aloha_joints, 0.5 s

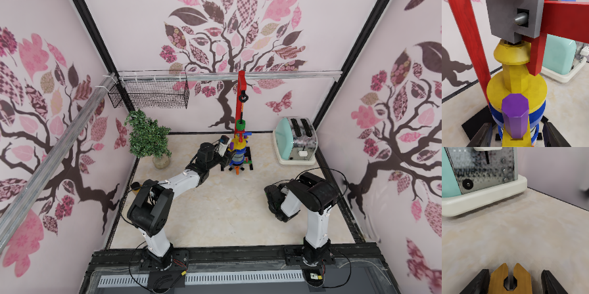R joints 29 114 20 50 67 41, 308 -313 26, 68 -68 -26, -70 -71 1, 50. L joints -30 99 60 24 15 6, 428 7 213, 68 -68 -26, -72 -70 -5, 48. Camera -127 63 894, 65 -1 -76, -3 -100 -1
[-0.526, 1.736, 1.055, 0.411, 0.265, 0.102, 0.55, 0.514, 1.991, 0.345, 0.867, 1.173, 0.720, 0.56]

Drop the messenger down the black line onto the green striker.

[-0.526, 1.737, 1.055, 0.411, 0.265, 0.102, 0.55, 0.513, 2.018, 0.343, 0.923, 1.158, 0.703, 0.09]
